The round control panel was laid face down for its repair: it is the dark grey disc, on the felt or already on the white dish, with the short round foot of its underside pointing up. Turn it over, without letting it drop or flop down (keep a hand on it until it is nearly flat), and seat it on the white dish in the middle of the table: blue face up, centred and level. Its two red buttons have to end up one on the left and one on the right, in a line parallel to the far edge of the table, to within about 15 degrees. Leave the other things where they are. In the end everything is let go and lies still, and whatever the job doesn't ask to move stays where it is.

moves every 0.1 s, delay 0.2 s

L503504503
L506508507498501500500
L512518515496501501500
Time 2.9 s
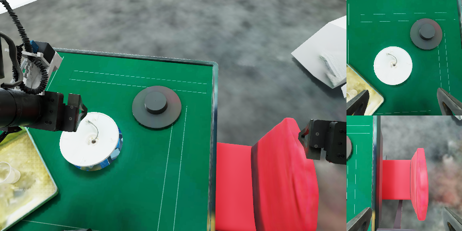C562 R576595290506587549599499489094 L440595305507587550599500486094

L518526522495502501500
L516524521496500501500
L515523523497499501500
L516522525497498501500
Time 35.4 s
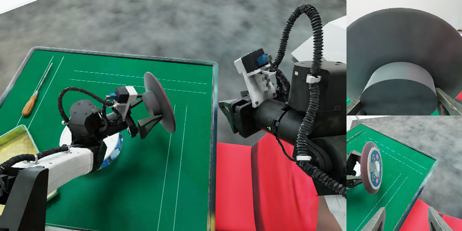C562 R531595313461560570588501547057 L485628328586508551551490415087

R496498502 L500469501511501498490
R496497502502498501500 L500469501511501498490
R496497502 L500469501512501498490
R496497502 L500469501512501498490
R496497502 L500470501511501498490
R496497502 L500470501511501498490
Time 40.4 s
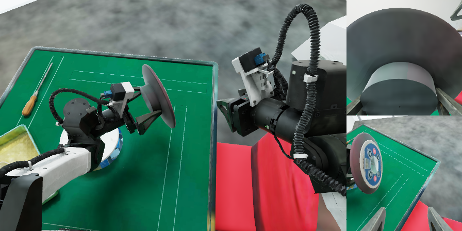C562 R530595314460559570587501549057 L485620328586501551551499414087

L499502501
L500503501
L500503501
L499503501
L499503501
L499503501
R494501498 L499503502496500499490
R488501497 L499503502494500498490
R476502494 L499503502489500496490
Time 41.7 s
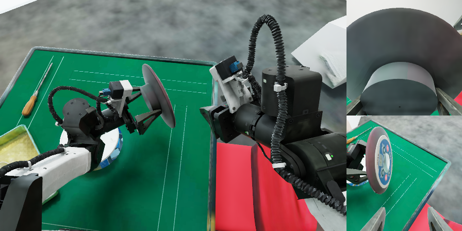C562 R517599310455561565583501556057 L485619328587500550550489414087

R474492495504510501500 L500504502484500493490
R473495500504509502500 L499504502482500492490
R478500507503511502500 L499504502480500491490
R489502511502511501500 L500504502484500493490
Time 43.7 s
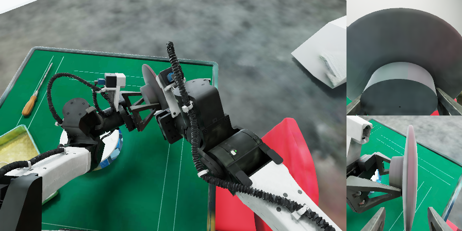C562 R496608315459560568585499553057 L485619328587500550543449425087

R505495506502505501500 L499504502
R505496506501505501500 L499504502
R505496506501505501500 L500504502
R505496505501505501500 L500504502
R504496505501505501500 L499504502
R504496505501504501500 L499504502
R504496505501504502500 L500504502
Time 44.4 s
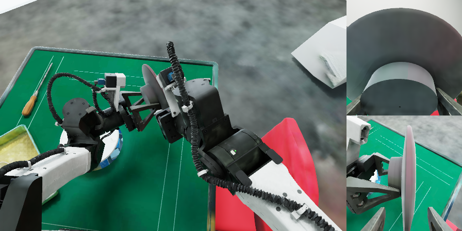C562 R496608315460560569586499551057 L485619328587500550543449425087

R503495504501504502500 L500504502
R503496504501504502500 L499504502
R503496504501503501500 L499504502
R503496504501503501500 L500504502
R504496504501503501500 L500504502
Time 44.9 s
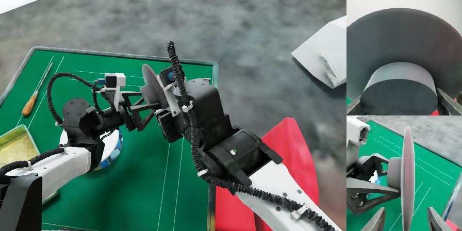C562 R496608315460560569586499551057 L485619328587500550543449425087

R504496504501503501500 L499504502
R503496504501503501500 L499504502
R503496504501503501500 L500504502
R504496504501503501500 L500504502
R504494503501503501478 L499504502
R504492503501503501478 L499504502
R504492502501503501460 L500504502
R504492503501503501464 L499504502
R504492503501503501482 L499504502
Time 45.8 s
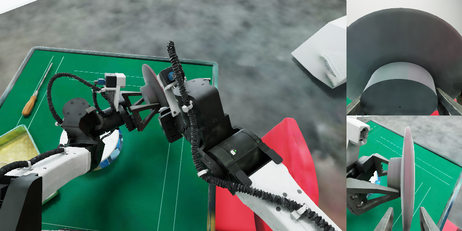C562 R496608315460560569586499551018 L485619328587500550543449425087

R503492502501503501486 L500504502
R503492502501503501486 L499504502
R503492502501503501486 L500504502
R503492502501503501490 L500504502
R503492502501503501490 L500504502
R503492502501503501490 L499504502
R503492502501503501490 L499504502
R503492502501503501490 L500504502
R503492502 L499504502
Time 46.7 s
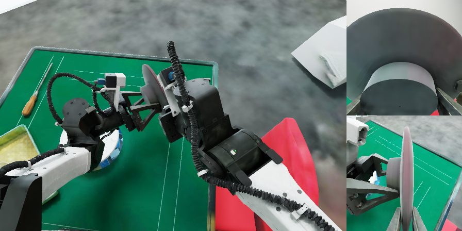C562 R496608315461560569586499550015 L485619328587500549543449425087

R503493503 L499504502
R502494503 L499505502
R501494502 L499505502
R501494502 L499505502
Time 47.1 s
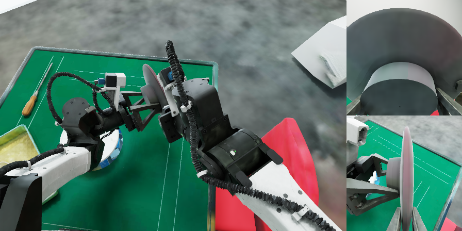C562 R496607315461561570587498550015 L485619327587500549542449425087

R501494502 L499505502
R501494502 L499505502
R500494502 L499505503
R500495502 L499505502
R500495502 L499505502
R500495502 L499506502
R500495502 L499506502
R501495502 L499506502
R500495502 L499506502498498501514
R500495502 L499506502498498501509
R500495502 L499506502498498501508
R498492503503499502490 L499506502
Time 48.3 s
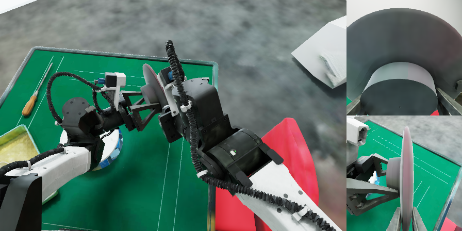C562 R497608315463562569588499548015 L485619328587500549542449425094

R496490504504498502490 L499506501
R496489505504497502490 L500506500
R496489505505497502490 L496506498
R496489505505497502490 L493506496
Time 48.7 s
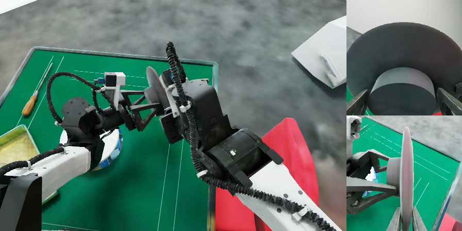C562 R498609314464563569588499547015 L485619328587500550543449426094

R495490504504497502490 L484506492
R495490504504497502490 L476508486497500501500
R495490504504497502490 L470511480494501504500
R495490504504497502490 L469514475491501507500
R495491504507496501490 L470513475488501512500
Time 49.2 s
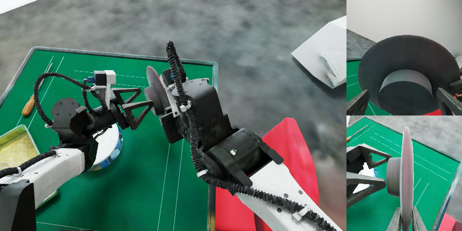C562 R498608315464563569588499547015 L475614327584499555548453426094

R495493503509495499490 L472517476484500515500
R495497503514493495490 L472518479480499518500
R495502501518490492490 L473520479478498519500
R498506498522488488490 L472524476475497520500
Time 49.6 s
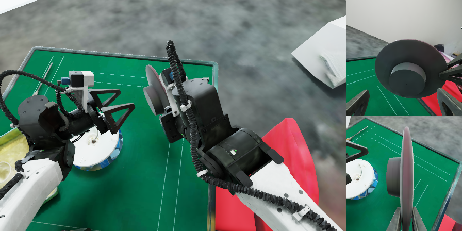C562 R497609316463560571587495549015 L464608323579513560560461430094

R498501496525487486490 L470524473474495521500
R496491497530486487490 L468521471474493522500
R494485499532486487490 L469520468475494522500
R494484499533486488490 L471520467475494521500
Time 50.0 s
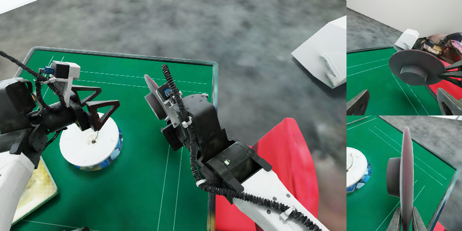C562 R498617314464557573580479556015 L455606322569533564572466439094

R494484499533486487490 L472520467475494520500
R494485498533486487490 L471518469476494519500
R494484497533486487490 L470518471476494518500
R494483496534486488490 L469518473476493518500
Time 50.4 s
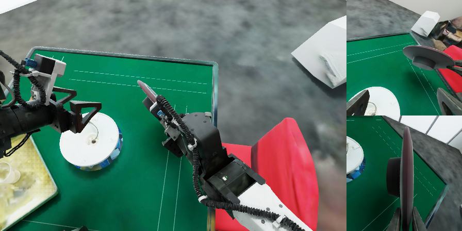C562 R498621314460546579568457559015 L444603316552555565584479451094

R493481496534486488490 L470517474476493518500
R493480495534485489490 L472516475477493516500
R492481495534485489490 L474515476478494514500
R491485494533484488490 L481518478480495510500
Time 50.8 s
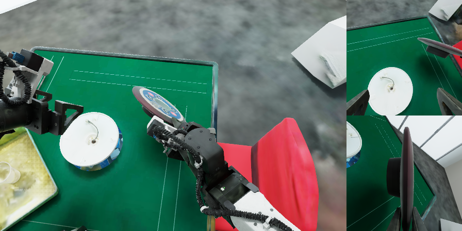C562 R498624313457534583553435554015 L434600312531572562592493461094

R492490494532484487490 L487519480482497506500
R494495493531484487490 L492517488487498503500
R494495491531484487490 L494513497492500501500
R493493489531484487490 L497513499494500499500
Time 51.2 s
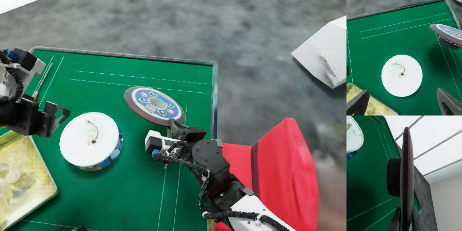C562 R496626313449521583537418544015 L428600309519580557594502466094

R492490488532483487490 L500513498494501498500
R492489487532483487490 L501513498494501497500
R493490485533483487490 L501513498494501497500
R494492483532484487490 L501513498494501497500
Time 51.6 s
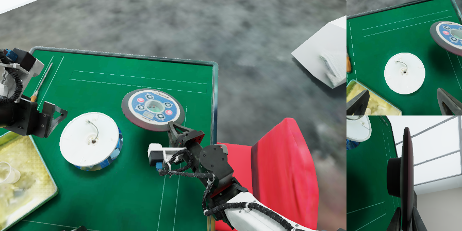C562 R495630313440511579519406528015 L427600309517581557594504467094

R494493482531484487490 L501513498494501497500
R495490482527486489490 L501513498494501497500
R495488482524488492490 L501513498494501496500
R496490482517491495490 L502512498494501496500
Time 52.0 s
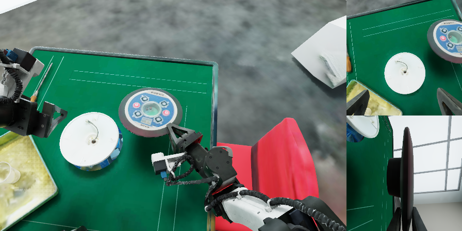C562 R495633313433505574506401512015 L427600309517581556594504467094

R497496483511493496490 L503510497495501497500
R499502485505494496490 L505507495496501497500
R500506486503495497490 L505507495496501497500
R500509487501496497490 L505507495496501497500
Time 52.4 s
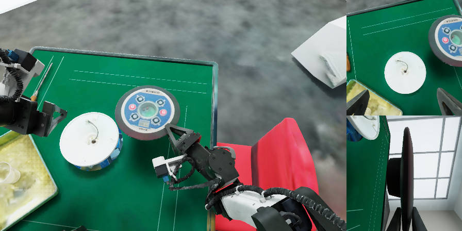C562 R494631312429500571502400503015 L426601310517582555594503467094

R500510487500497497490 L505507495496501497500
R500509487500497497490 L505507495496501497500
R500509487500497497490 L505507495496501497500
R500509487500497497490 L505507495496501497500
R500509487500497497490 L504506496497501497500
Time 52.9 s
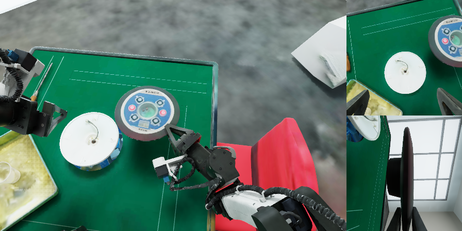C562 R494632312429500570502400503015 L426601310517582555594502467094

R500508487500497497490 L504505497498501498500
R500505489501497498490 L503504498
R499502491502497499490 L503504499
R499502491502497499490 L503503499
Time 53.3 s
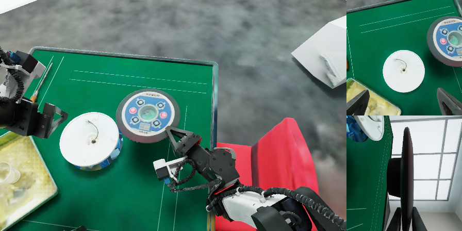C562 R494633311429503570500400504015 L426602309518583553594501467094

R499501491502497499490 L503503499
R499502491502497499490 L503502499
R499501491502497499490 L503502499
R499501491502497499490 L503501500
R499501491502497499490 L503501500
R499501491502497499490 L502501500
R500501491502497499490 L502501500
R500500493 L503501500
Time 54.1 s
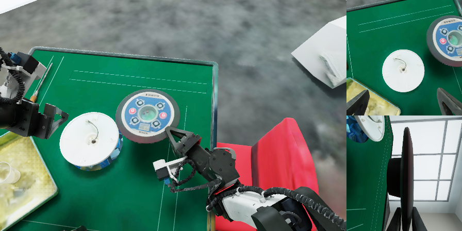C562 R494634311428503570500400504015 L426603309518583553594501467094

R500497496 L503501500
R500494498 L502501500
R501494498 L503501500
R501494498 L503501500
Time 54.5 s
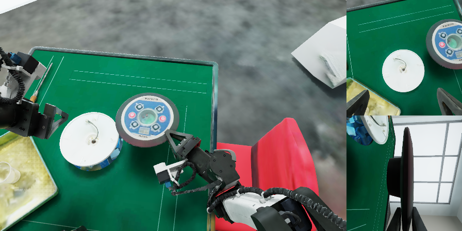C562 R494635309427504568499400505015 L426603309518583553594501467094

R501494498 L502501500
R501495498 L502501500
R501495498 L503501500
R501495499 L503501500
R501495499 L502501500
R501495499 L502501500
R501495499 L503501500
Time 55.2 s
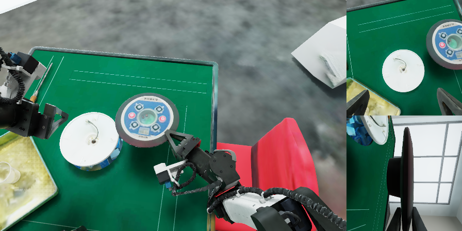C562 R494635309427504568499400504015 L426603309518583553594501467094

R495496499 L503501500
R489496498 L502501500
R476497498 L502501500
R463498498 L503501500
R469495502503502501490 L503501500
R468490507504503502490 L502501500
R468488510504505502490 L502501500
